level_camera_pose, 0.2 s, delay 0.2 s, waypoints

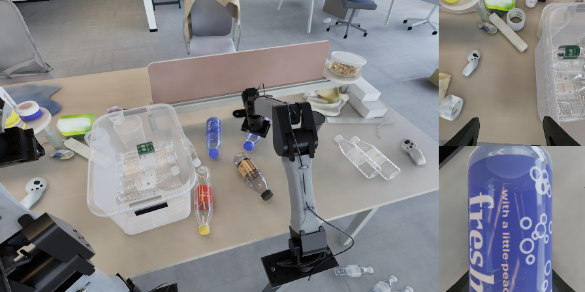R 165 693 709, 19 91 37, 90 0 -44, 64. L -440 380 317, -17 84 52, 95 -1 32, 70. Camera 719, 0 74 67, 100 0 0
R541673427519591537590500456064 L390595329483584552595499532070

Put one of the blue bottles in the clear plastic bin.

R537659422518592536590499456057 L390595329483584552595500531069
